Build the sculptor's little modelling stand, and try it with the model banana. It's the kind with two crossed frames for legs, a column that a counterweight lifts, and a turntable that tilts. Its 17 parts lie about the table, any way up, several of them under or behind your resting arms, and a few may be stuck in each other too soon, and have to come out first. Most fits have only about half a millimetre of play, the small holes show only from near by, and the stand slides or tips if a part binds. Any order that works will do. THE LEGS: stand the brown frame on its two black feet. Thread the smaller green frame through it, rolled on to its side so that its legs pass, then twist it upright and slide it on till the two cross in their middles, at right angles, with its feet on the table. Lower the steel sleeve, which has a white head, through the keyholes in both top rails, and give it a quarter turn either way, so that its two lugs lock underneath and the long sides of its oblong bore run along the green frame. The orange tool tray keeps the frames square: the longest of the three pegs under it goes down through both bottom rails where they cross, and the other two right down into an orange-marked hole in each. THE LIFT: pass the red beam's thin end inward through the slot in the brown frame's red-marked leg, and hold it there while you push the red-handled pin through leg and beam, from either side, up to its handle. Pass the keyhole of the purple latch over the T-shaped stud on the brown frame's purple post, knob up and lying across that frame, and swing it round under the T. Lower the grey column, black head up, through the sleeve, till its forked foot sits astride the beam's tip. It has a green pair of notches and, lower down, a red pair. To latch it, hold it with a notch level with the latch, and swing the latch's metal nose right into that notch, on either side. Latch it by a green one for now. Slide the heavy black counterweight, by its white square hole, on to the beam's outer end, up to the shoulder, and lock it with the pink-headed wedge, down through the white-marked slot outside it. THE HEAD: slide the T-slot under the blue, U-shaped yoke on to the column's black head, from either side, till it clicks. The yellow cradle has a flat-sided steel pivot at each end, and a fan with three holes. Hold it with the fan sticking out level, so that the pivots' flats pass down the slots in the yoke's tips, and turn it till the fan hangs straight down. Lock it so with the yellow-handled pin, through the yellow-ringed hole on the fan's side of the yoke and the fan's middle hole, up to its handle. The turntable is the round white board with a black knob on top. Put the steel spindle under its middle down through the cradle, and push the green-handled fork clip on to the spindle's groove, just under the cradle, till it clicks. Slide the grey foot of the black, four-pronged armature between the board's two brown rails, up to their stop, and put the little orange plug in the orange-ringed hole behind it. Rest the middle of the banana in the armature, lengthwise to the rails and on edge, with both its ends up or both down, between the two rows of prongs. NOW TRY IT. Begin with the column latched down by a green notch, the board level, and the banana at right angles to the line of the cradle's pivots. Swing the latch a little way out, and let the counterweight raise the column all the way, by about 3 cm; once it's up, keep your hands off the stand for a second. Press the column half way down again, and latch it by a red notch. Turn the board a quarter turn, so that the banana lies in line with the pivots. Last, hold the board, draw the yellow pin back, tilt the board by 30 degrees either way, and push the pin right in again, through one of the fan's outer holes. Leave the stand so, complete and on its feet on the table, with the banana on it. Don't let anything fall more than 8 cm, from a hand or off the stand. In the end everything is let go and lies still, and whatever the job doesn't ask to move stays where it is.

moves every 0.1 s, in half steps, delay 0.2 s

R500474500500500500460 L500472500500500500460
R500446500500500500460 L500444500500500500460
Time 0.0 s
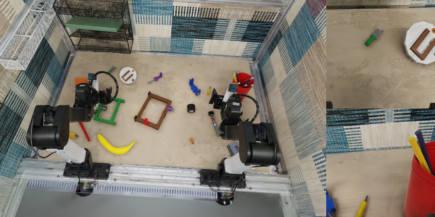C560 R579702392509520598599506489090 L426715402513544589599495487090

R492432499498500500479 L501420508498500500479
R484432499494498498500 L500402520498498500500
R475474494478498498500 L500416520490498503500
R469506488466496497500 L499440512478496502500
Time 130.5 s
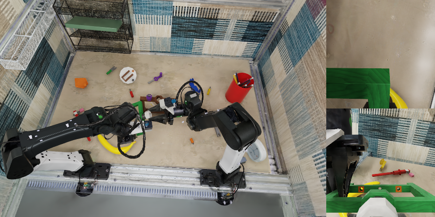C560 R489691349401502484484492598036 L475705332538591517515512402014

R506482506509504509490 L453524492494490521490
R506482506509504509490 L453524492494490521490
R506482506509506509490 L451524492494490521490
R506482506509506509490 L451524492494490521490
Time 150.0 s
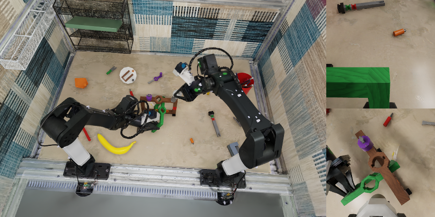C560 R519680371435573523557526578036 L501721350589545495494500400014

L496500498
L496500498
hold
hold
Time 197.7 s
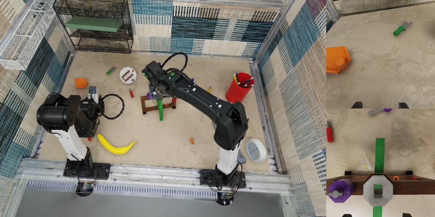C560 R500691380490587548598500521046 L417723395491531595599517504034

L451500516506484506500
L453504516504484506500
L461504513502486506500
L467504511502488506500
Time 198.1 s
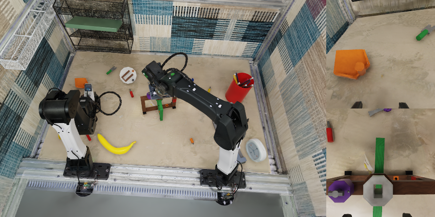C560 R500691380490587547598500521046 L408724399480527594597519515034

L471504508502490504500
L470506506500490504500
L472504504500490504500
L472504506500490504500
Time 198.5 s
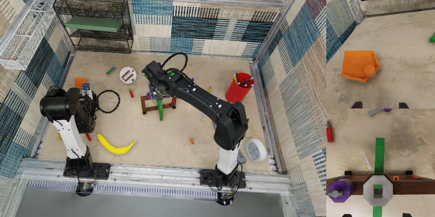C560 R500691380490587547598500521046 L404725401476526594596520519034

L476506504500492504500
L480508502500494502500
L486506499
L488502499
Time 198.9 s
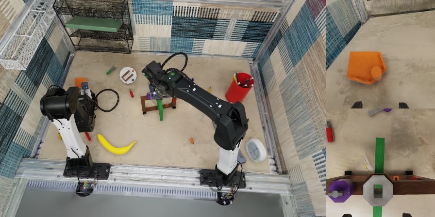C560 R500691380490587547598500521046 L402725403473525593595521522034

L490502499
L490502499
L492502499
L494502498
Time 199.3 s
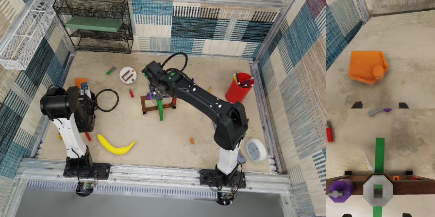C560 R500691380490587547598500521046 L401725402472525593595521523034

hold
L492506523
L487512543
L487514543
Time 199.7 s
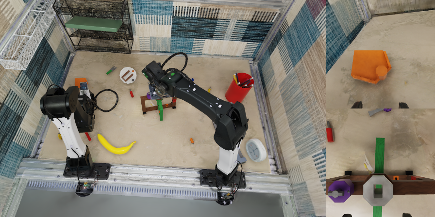C560 R500691380490587547598500521046 L400725403471524593595522524034

L489520535
L492526527492500501500
L494526527492500501500
L498526522492502501500
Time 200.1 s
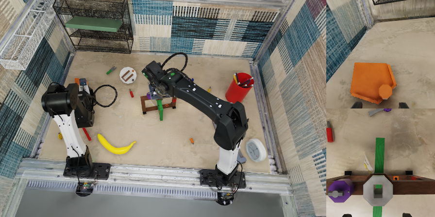C560 R500691380490587547598500521046 L397725410469521593594522526034

L499522514492502499500
L499522512492502499500
L499520512492502499500
L499522514492502499500
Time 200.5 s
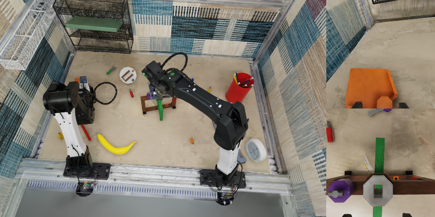C560 R500691380490587547598500521046 L396727414469521593594522527034

L499522512492502499500
L499522510492502499500
L500520504492502499500
L502518500494502498500
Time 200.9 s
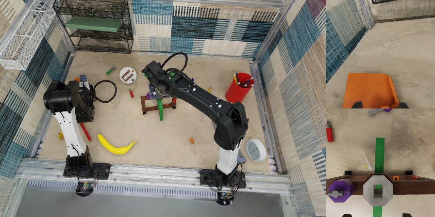C560 R500691380490587547598500521046 L395727417468521592594523527034

L504516498494502498500
L504514498494502498500
L504512498494502498500
L504512500494502498500
